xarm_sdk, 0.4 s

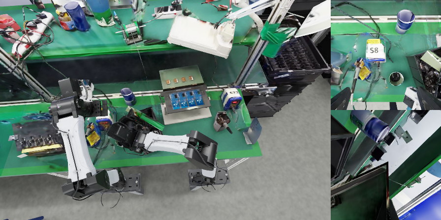R 301 135 230, 97 2 -26, 18 66 73, 3. L 281 278 307, 46 1 -89, 0 -100 -1, 95. Camera -108 -20 980, 47 -1 -88, -7 -100 -2
right.set_servo_cartesian([301.2, 134.6, 229.7, 109.6, 39.0, 104.1])
right.set_gripper_position(26)
left.set_servo_cartesian([280.9, 278.3, 307.1, -179.2, -27.5, -0.6])
left.set_gripper_position(850)

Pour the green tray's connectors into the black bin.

right.set_servo_cartesian([293.0, 136.6, 199.8, 103.7, 66.7, 89.9])
right.set_gripper_position(0)
